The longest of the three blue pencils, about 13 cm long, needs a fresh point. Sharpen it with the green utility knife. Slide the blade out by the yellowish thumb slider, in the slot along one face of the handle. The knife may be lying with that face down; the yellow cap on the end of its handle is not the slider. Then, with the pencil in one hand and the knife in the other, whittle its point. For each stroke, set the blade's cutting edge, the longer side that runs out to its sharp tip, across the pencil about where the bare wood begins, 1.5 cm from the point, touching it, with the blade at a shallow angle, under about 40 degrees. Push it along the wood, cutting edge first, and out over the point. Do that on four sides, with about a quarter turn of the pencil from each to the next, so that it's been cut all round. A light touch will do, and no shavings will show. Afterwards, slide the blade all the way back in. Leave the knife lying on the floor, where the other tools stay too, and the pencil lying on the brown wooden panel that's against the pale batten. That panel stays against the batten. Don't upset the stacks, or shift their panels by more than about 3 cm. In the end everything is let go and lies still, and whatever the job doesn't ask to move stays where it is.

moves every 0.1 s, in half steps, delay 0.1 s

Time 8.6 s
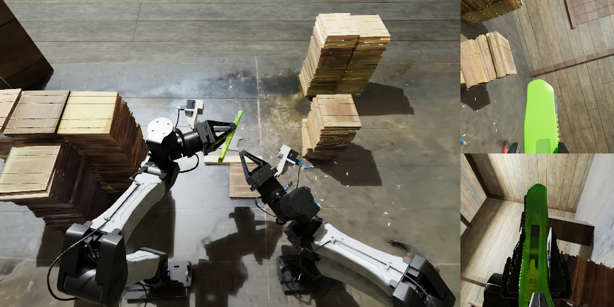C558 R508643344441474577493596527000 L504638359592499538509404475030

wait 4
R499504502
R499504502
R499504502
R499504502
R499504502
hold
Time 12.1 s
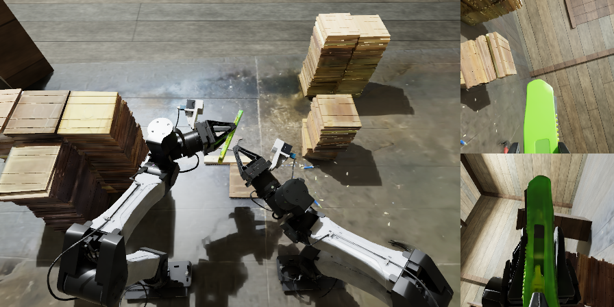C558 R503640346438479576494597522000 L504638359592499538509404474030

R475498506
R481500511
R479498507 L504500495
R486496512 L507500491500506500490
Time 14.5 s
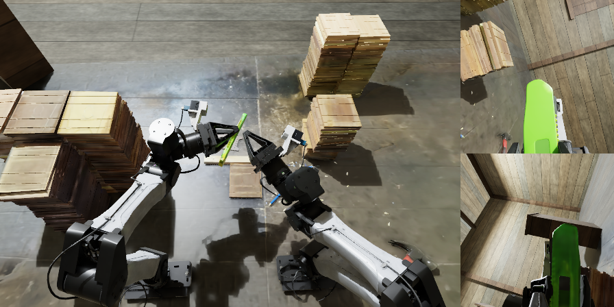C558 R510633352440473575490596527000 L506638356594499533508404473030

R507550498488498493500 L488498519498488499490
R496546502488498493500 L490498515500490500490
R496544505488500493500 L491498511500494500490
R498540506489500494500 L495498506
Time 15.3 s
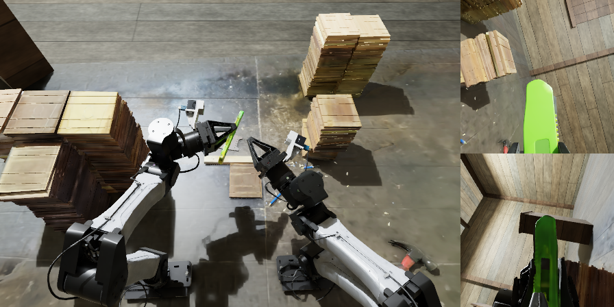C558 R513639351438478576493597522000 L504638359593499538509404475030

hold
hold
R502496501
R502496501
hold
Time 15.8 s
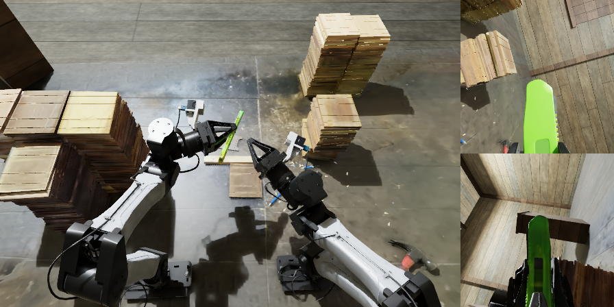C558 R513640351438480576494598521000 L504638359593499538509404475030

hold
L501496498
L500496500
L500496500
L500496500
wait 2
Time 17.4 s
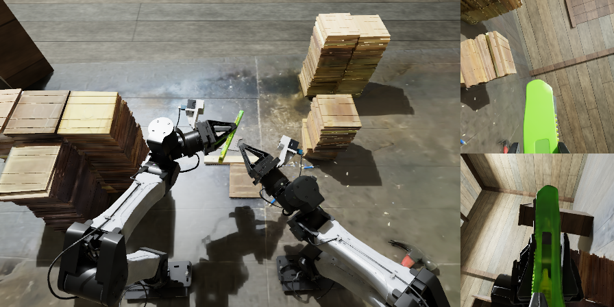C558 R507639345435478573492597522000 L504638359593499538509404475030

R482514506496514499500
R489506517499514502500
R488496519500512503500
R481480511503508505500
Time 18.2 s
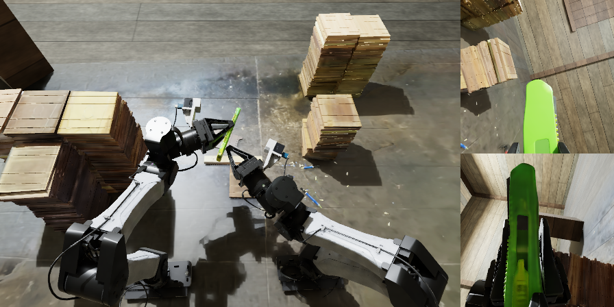C558 R499643348440484578498598519000 L502637361591498541510404474030

R483472492507496508500 L515506484497508500490
R486474489507494508500 L518508481496510502490
R484474488505492507500 L518508481496510502490
R485474486505492507500 L516510480494512501490
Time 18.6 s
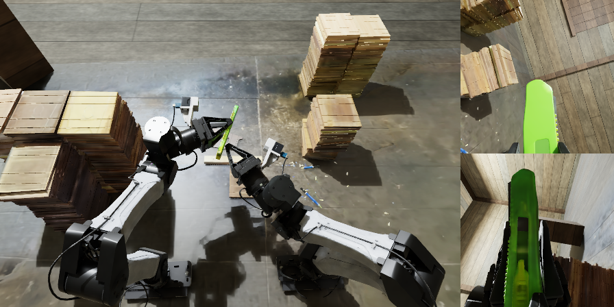C558 R499643349442483580498598519000 L501637362590498543511404473030

R485476486505492507500 L517510478494512501490
R485476486505492507500 L516510480494510501490
R485476486505490507500 L516510480494510501490
R484476488505490507500 L516510480494510501490
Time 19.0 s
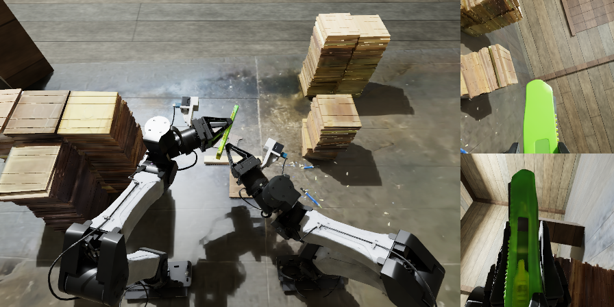C558 R499643349442483580498598519000 L501636362590498543510404473030

R484476488505490507500 L504510488494506501490
R485476486506490505500 L491510498494502501490
R488478493506490505500 L479510504494498501490
R490480497505490507500 L470510509494494501490
R496484505503492505500 L474510510494494501490
R503484510505494507500 L484510508494494501490
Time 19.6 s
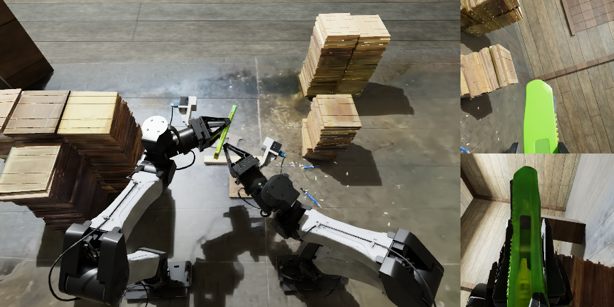C558 R497642348440483578498598520000 L500636362590498543510404473030

R507484508504498508500 L488510506494496501490
R509484505504500508500 L489510504494496501490
R507484501502502507500 L490510503494496501490
R509486502502502507500 L492510504494496501490
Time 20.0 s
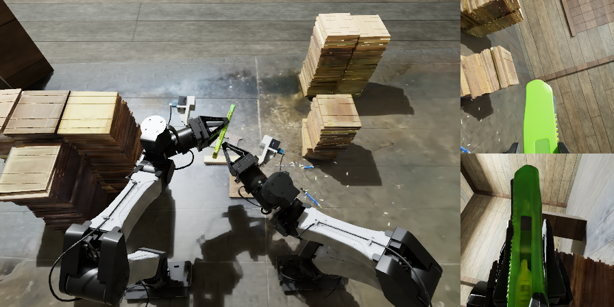C558 R497642349438482576497598520000 L499636363590498543511404473030

R509486502501502508500 L492510504494496501490
R509484502501502508500 L492510504494496501490
R509484502502502507500 L493510502
R509486502502502507500 L496510502
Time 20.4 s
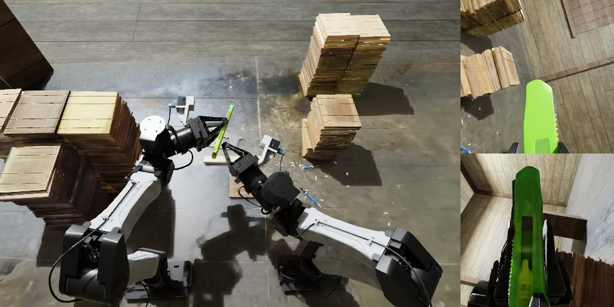C558 R497641349438482576496598521000 L498637363590498544511404474030

R508494503 L499504502
R503510502
R500516503495502496500
R500516503495502496500
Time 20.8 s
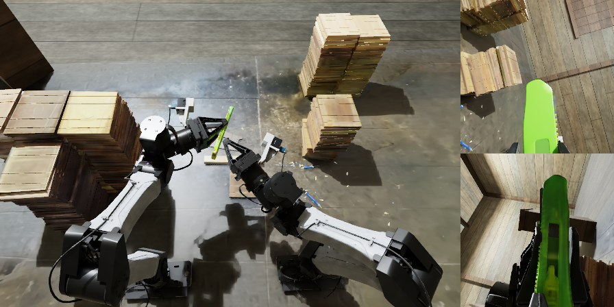C558 R497638349439477576492597523000 L498638363590500544512403477030

R500516503497502495500 L500496500
R500516503497502495500 L500496500
R499516502497502495500
R499514502 L500496500
R500512500 L500496500
R502510501 L500496500
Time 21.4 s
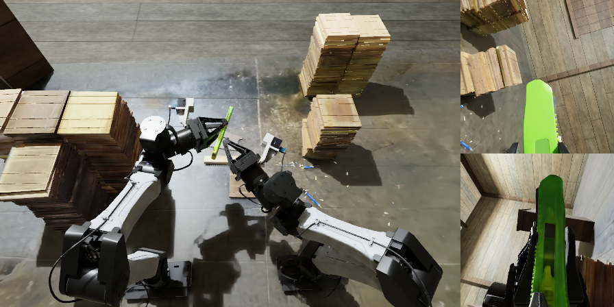C558 R497639349439479576493597522000 L498638363590500544512404476030

R500508500
R500506500
R500504500
hold
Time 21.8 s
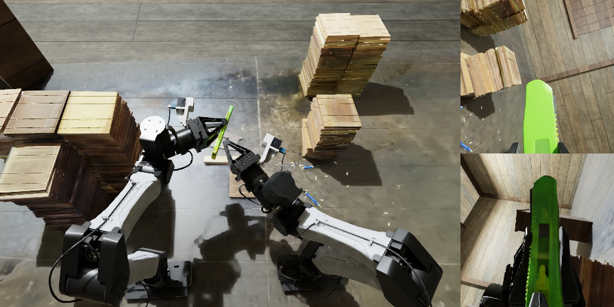C558 R498640350439479577494598521000 L498638363590499545511404476030

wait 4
L511500493500504500490
L520500488500506500490
L528500481500510500490
L534500476500512500490
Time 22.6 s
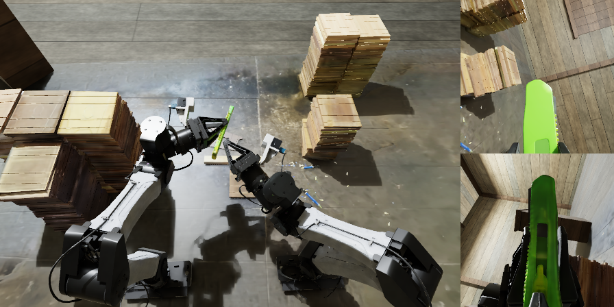C558 R498640350440480577495597522000 L499638363590499544511404475030

L533500477500512500490
R497500498 L534500473500516500490
R498498503 L532500472500516500490
R498494509 L531500471500518500490
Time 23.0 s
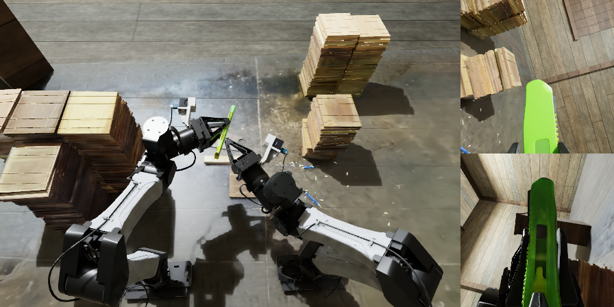C558 R499640350441479578495598522000 L500638363589499546512404475030

R498492516 L531502471500518500490
R497488520500492500500 L528502471500518500490
R493484522500490500500 L524502473499516502490
R493476522500490503500 L523502474499516502490
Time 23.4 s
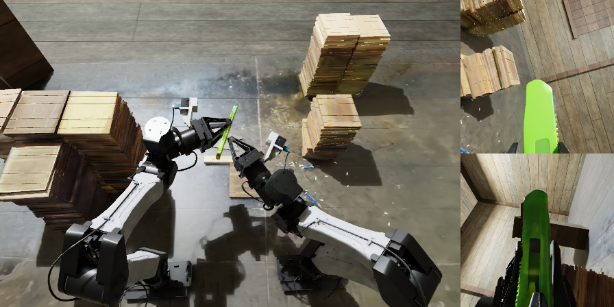C558 R501641354443480580496598521000 L501637362589499545511404475030

R491474521500488503500 L520502478497514500490
R488472521502488504500 L515504481497512500490
R487470520502486504500 L511504486497510500490
R487472520501486506500 L510504487497508500490
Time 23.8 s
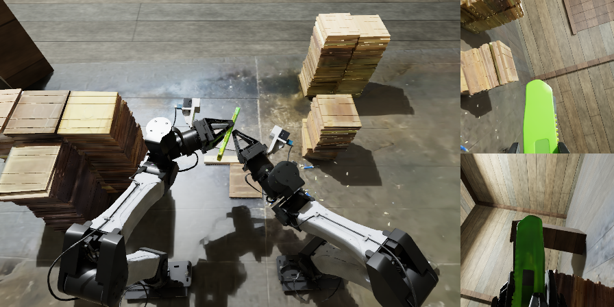C558 R504640359444481581498598521000 L502637361591499542511404474030

R485472513501486506500 L510504487497508500490
R481472508501484506500 L510504487497508500490
R487474495503486505500 L509504489499508502490
R494478482503486505500 L509504489499508502490
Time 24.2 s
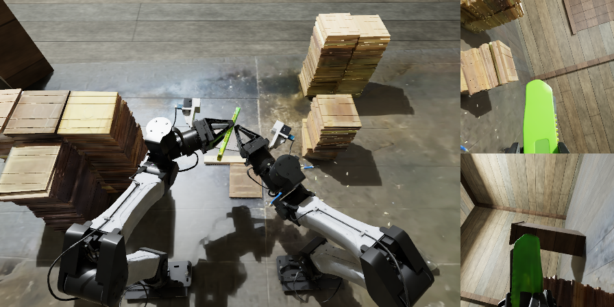C558 R505640362444482581497598520000 L502637361591498542510404474030

R503482470503486505500 L509504489497508500490
R516486460503486505500 L507504491499506502490
R523490457503488505500 L504504495
R526494460502488504500 L495504506
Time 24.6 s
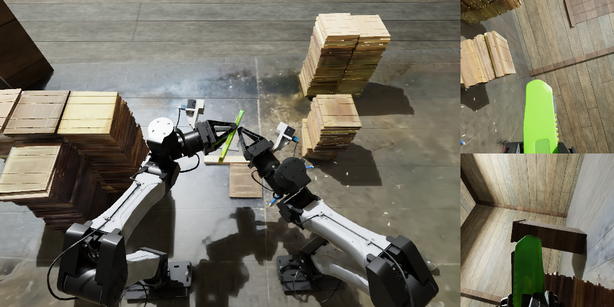C558 R507639360443481580497598521000 L504637359593499538509404474030

R527502468498490503500 L486502517500490500490
R530512475496494502500 L483500522500486500490
R515512484494494501500 L483498522500486500490
R505512491494496501500 L487498520500488500490
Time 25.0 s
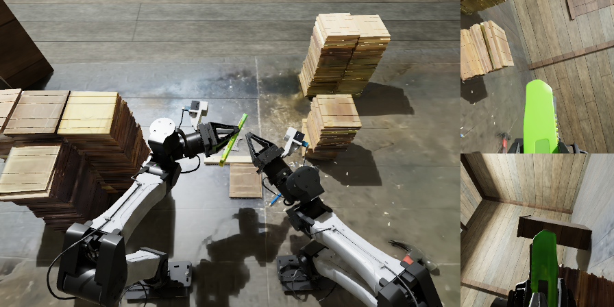C558 R513638354441478577495597524000 L506638357594499533508404474030

R498508499494496501500 L488498516501490498490
R500506500495498503500 L491496511503494500490
L495496506
L499496502
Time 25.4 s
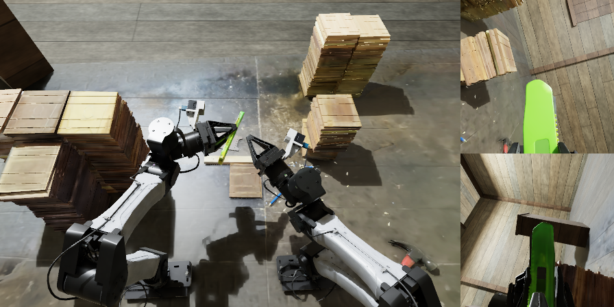C558 R513639353439479577495597522000 L504638359593500537509404475030

hold
hold
hold
L501496498
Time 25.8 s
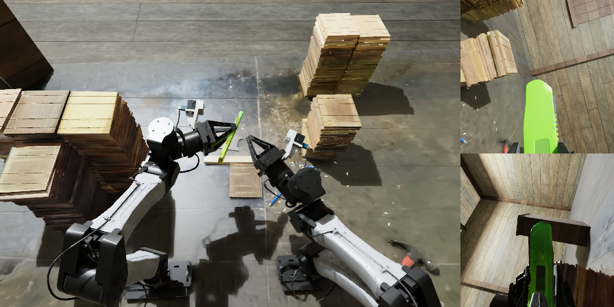C558 R513639353439479577494598521000 L504638359593500538510404475030

hold
hold
R503498515501500498540
R507498531501500498540
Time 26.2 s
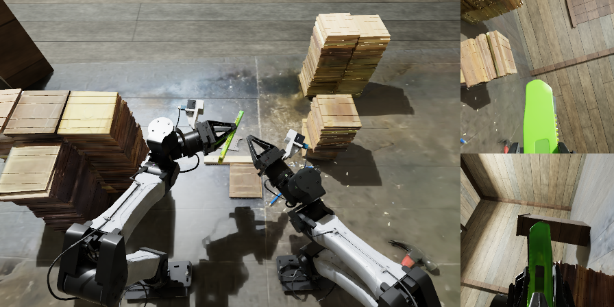C558 R513639353440480577493598521007 L504638359593499538510404475030

R505492549501500498540
R498472554506496502525
R481452546509494505518
R473440535515494507506
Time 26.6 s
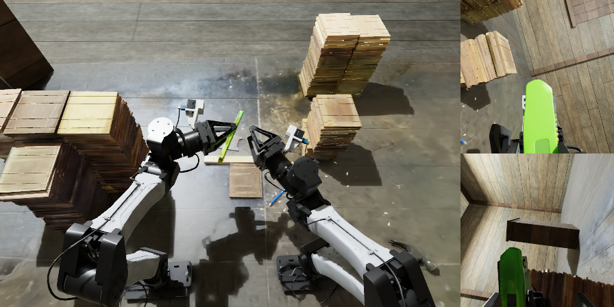C558 R515645362440487579497599514061 L504638359593499538510404474030

R464438517517496508500
R460450512513498505500
R464458504511500506500
R474460507511504506500
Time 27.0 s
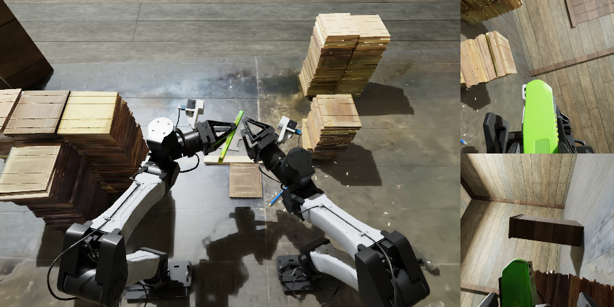C558 R509641365437485577495599516063 L504638359593499538510404474030

R485462509512506504500
R491466508512506504500
R497466508512504504500
R498466506510504503500
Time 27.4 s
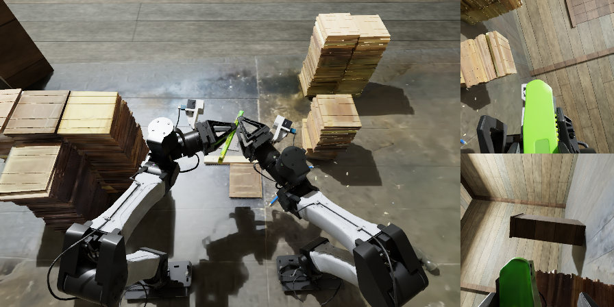C558 R506641365438484577495599516063 L504638359593499538510404474030

R498466503510504503500
R498466503510504503500
R498468503510504503500
R498472503509502502500
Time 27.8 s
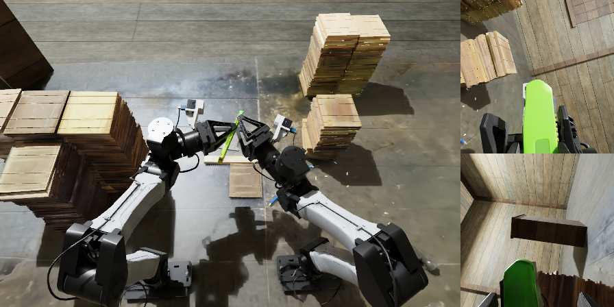C558 R506639366438483577494598517063 L504638359593499538510404474030

R500484503507502501500
R499494502
hold
hold
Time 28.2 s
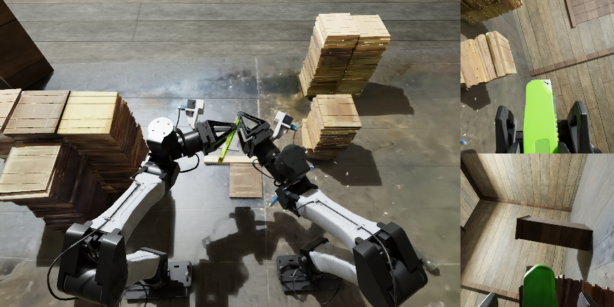C558 R506636366439479577493598521063 L504638359593499538510404474030

hold
hold
R500502500500500500460
R500502500500500500460
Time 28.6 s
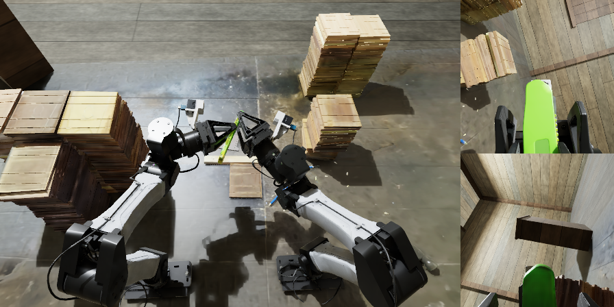C558 R506636366439479577494598521055 L504638359593499538510404474030

R500502500498500499460
R501502498499498502473
R501502498497498500473
R501500498499498502474
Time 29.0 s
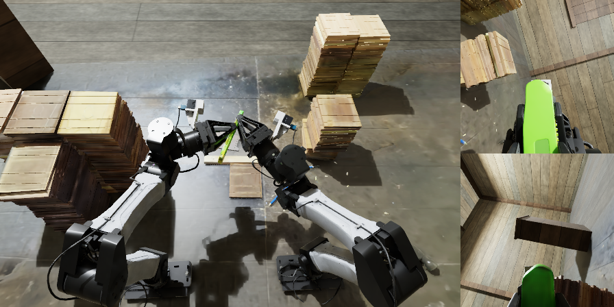C558 R506637366440479577495597522027 L504638359593499538509404474030

R501500498
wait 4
L500500500500500500519
L500500500500500500519
L500502500500500500517
hold
hold
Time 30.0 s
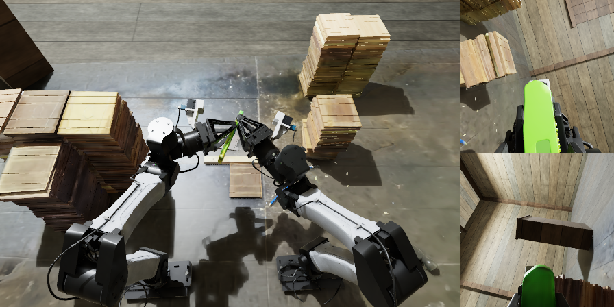C558 R506637366439479577493598520027 L504638359593499538509404474048

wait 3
L496506489497500500500
L490510477
L486514466
L484518459
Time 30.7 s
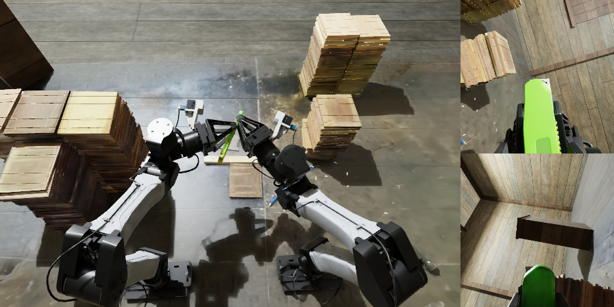C558 R506636366439479577493597521027 L504637358593499538509404474048

L488516470
L493516479
L496516489494500501500
L496520492492500501500
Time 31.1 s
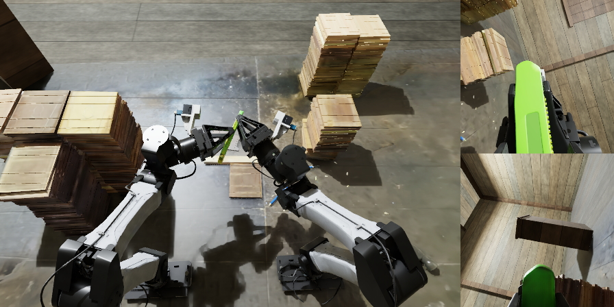C558 R506636366439479577494597522027 L502637354592497538509405472048

L496520492492500501460
L498516493493500502460
R499504502 L498514493494500501468
R500506503 L498514493494500501468
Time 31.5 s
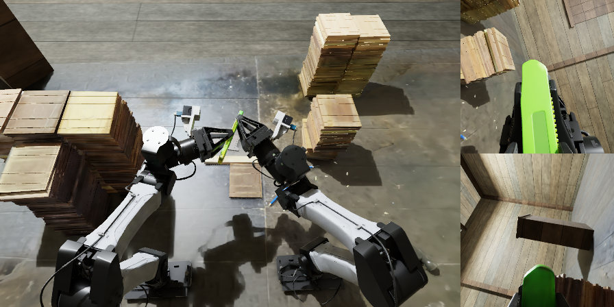C558 R506636366439479576493597522027 L502638354592498539509404473033

R500504503 L499512494494502501468
R502502504 L500512497
R502502504 L500510497
R502502504 L500508497
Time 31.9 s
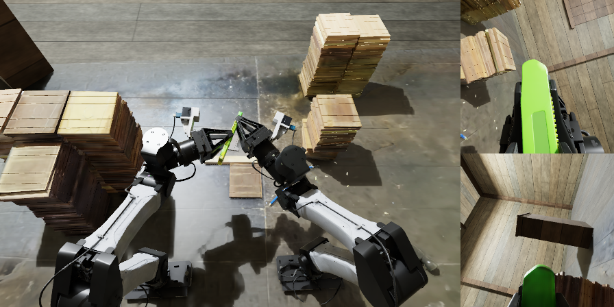C558 R505637365438479576494597522027 L502638353592498539509404473033

R502500504 L501508498
R503500505499502502526 L502506497
R503498505499502502526 L504502498
R503498505499502502523 L504502498
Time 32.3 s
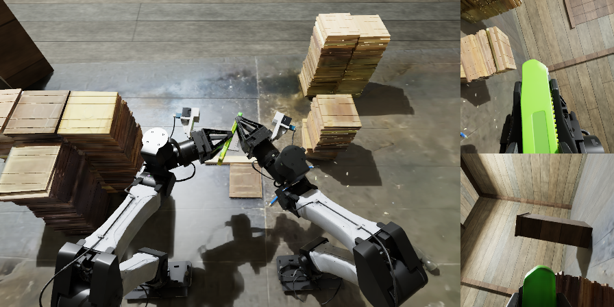C558 R506637365438480576494598521040 L502639353592499538509404475033

L501492506
R514500495 L500488510506496499490
R529504489 L500486510507494498490
R537506476 L499484512507494498490
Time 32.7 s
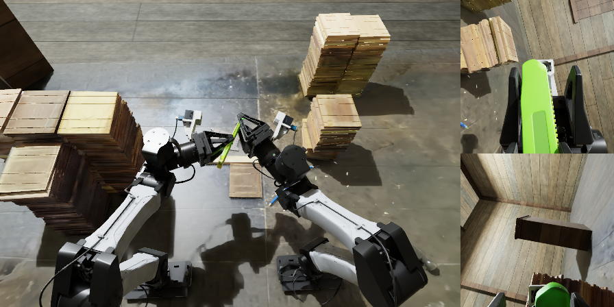C558 R506637366439480577494598521052 L502641351593501535510403477033

R535510459 L499484512507494498490
R510516435498492499491 L499484512507494498490
R490524421496492499491 L500486510507494498490
R471530414494492498460 L500486510507496498490
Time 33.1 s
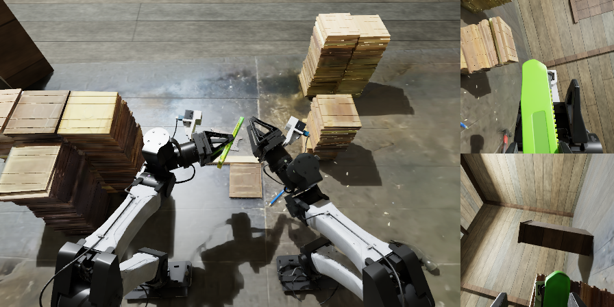C558 R514636360442477578493597523046 L502641352593501536510403477033

R461532416494496495460 L499486507507496498490
R463532440494502495474 L499488504
R470532461495508493500 L500490500
R479528488495510493500 L500492500
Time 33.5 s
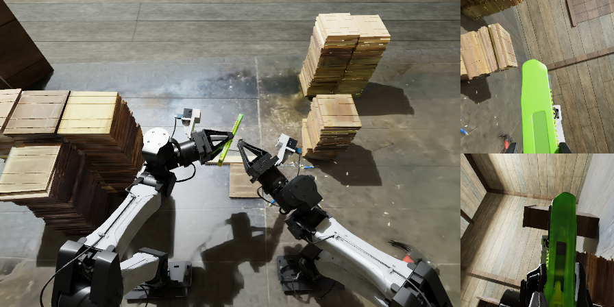C558 R506637346436476573490597523000 L502640353593499538510404475033

R486522502495510493500 L501494498
R494514508498508496500 L501496498
R498502503 L501496498
R498494496
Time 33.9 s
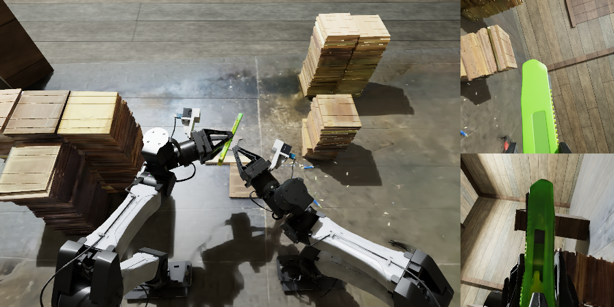C558 R504641346439481577494598520000 L502639353592499538509404475033

R498492493
R496492492
R496492492
R498494493
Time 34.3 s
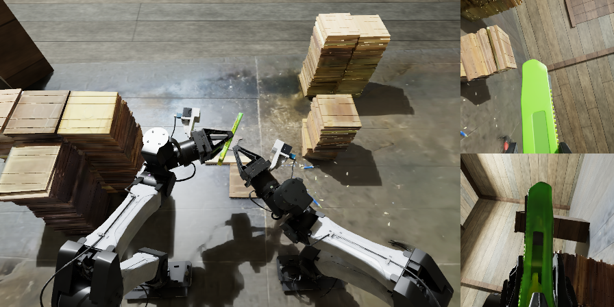C558 R504641346440480577494598520000 L502639353592499538509404474033

R498496496
R500498497
hold
hold
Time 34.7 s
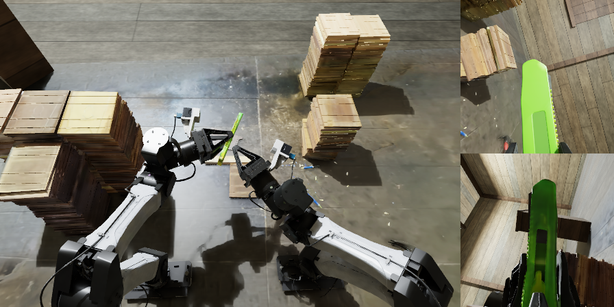C558 R504640346440479577494598521000 L502639353592499538509404474033

hold
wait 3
R492502494500494497500
R484502488501488496500
R486502489501488496500 L508500493499504502490
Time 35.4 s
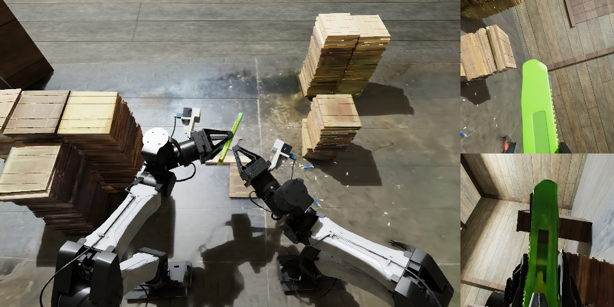C558 R504640345439479576493597522000 L502639353592499538509404474033

R487504490501492496500 L518500486499508502490
R491506495500494497500 L526502480499510502490
R492506497 L528504477499512502490
R490508497498494496500 L529508472499514502490
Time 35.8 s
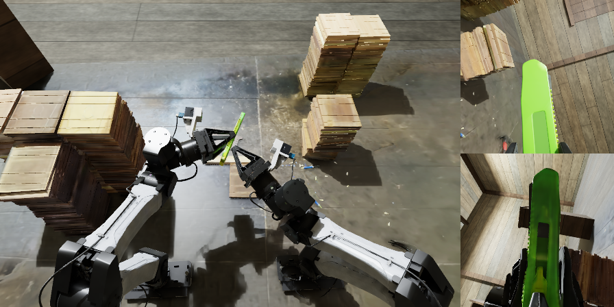C558 R503639344438478575493597523000 L503638352593498538509404473033

R488510496498494496500 L532510469497518500490
R489508501498492496500 L530510468496518502490
R491504505497492495500 L529512467496520502490
R492500514497490495500 L526514467498520503490
